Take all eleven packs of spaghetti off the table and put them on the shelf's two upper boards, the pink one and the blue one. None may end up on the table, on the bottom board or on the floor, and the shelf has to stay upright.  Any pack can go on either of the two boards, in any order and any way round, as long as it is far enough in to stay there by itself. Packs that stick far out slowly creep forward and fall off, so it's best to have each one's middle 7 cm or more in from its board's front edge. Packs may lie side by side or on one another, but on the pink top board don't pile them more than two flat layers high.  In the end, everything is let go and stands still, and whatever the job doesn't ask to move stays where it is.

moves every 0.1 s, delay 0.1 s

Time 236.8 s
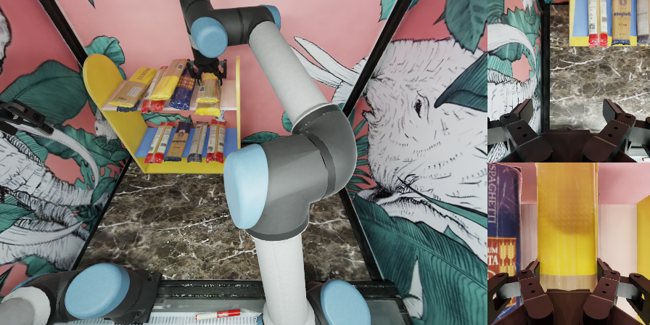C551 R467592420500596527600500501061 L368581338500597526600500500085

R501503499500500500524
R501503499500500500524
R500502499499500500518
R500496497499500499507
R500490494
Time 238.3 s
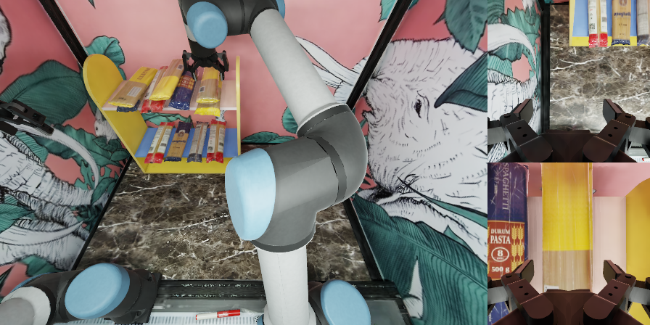C551 R467584414500596527600500501085 L368581338500597526600500500085

R499501498
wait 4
R505499483498500500500
R516498447494498500500
R526498414489496500500
R525500418490496500500
R515500455495498500500
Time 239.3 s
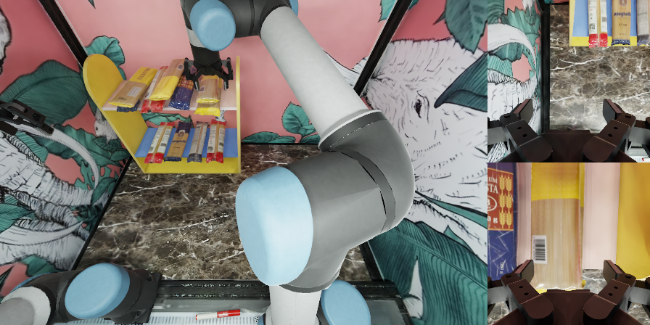C551 R473584394500598519600500504085 L368581338500597526600500500085

R505501488
hold
hold
hold
R508500501
R528501501499499500500
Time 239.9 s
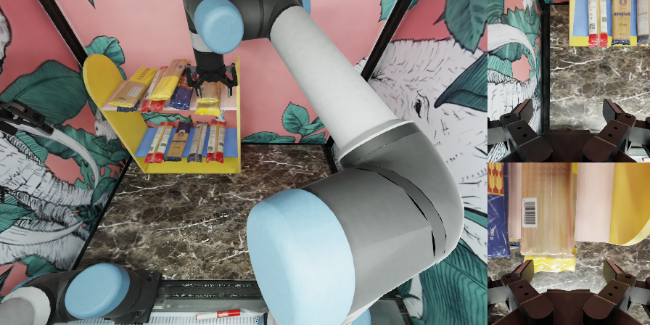C551 R476584387500599516600500505085 L368581338500597526600500500085

R557502498498499499500
R584504492
R604508483498500499500
R614514471497500499500
R617521457497499499500
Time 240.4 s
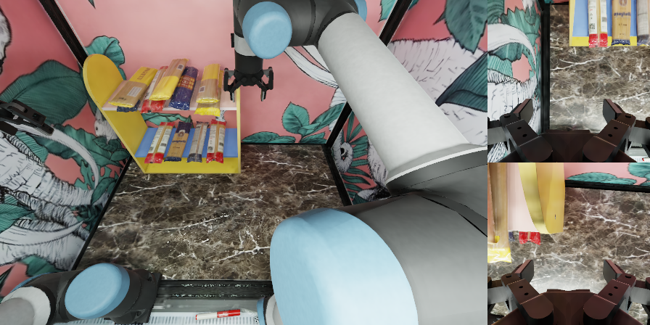C551 R508586383501599514600498506085 L368581338500597526600500500085

R611527445497499500500
R601534436
R585539433498499501500
R569542433
R552542439
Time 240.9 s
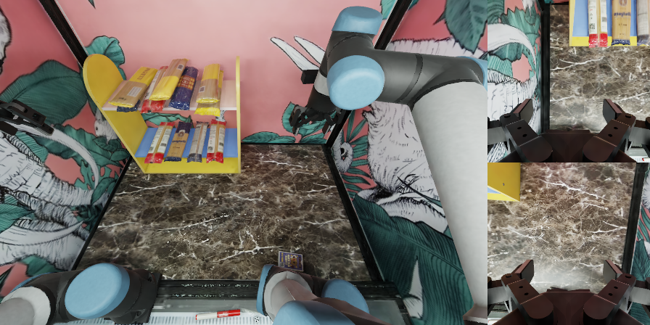C551 R554600357501600509600499508085 L368581338500597526600500500085

R537538448500500501500
R524532461
R514520476
R506509490
R502502498
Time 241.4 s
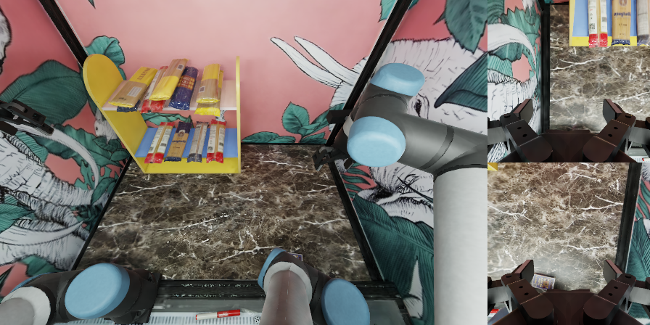C551 R567614337500600509600500508085 L368581338500597526600500500085

hold
hold
hold
hold
hold
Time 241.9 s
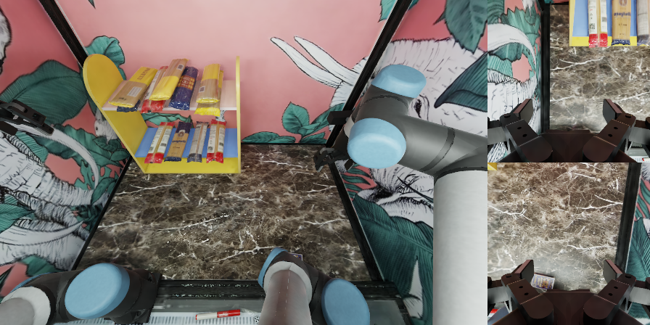C551 R568615337500600509600500508085 L368581338500597526600500500085

hold
hold
hold
hold
hold
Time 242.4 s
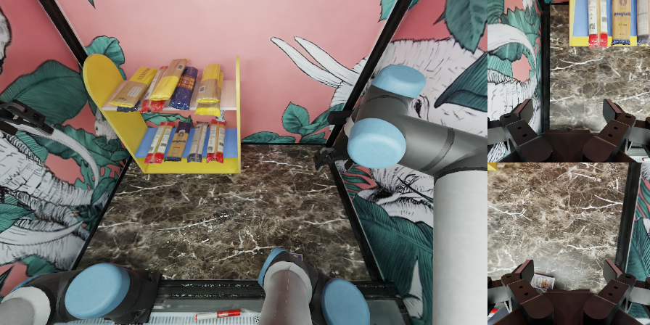C551 R568615337500600509600500508085 L368581338500597526600500500085

hold
hold
hold
hold
hold
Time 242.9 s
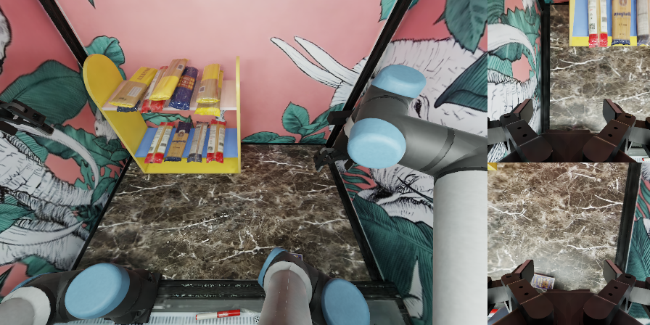C551 R568615337500600509600500508085 L368581338500597526600500500085

done
